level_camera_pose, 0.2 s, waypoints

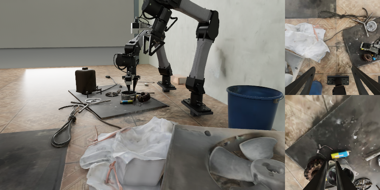R -65 324 1249, 1 98 -18, -100 2 9, 22. L 24 77 987, -41 91 -10, -22 0 98, 92. Camera 410, 0 27 96, 100 0 0
R484581562501598482400502509022 L506519497459591490478500598092

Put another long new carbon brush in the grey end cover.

R493578558501597477400500496022
